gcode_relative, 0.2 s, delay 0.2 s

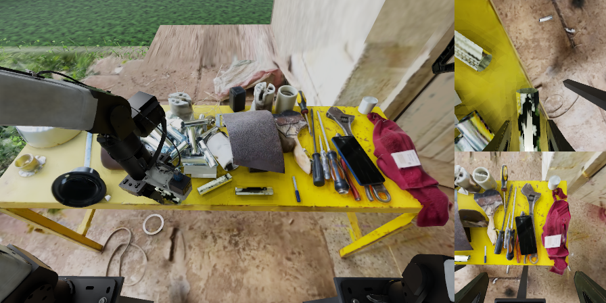R 272 -357 299, 47 0 -88, 1 -100 0, 92. L 206 149 17, -16 -29 -94, -90 44 1, 39. Camera -15 1 463, 61 1 -79, 0 -100 0

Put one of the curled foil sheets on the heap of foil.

T2 G91 G1 X0.0 Y0.0 Z0.0 A-0.1 B0.2 C-0.1 S9.3
